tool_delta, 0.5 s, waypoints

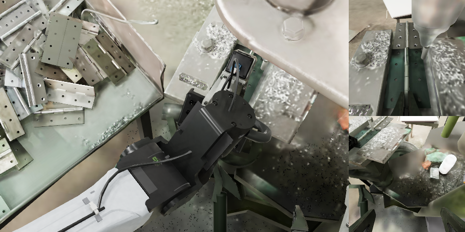R 216 602 92, 10 56 82, 99 -1 -12, 92. L 89 618 287, 38 51 77, 89 1 -45, 6. Camera 1297, 0 93 37, 100 0 0

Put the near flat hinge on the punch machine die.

R500500500 L514504522498500501494
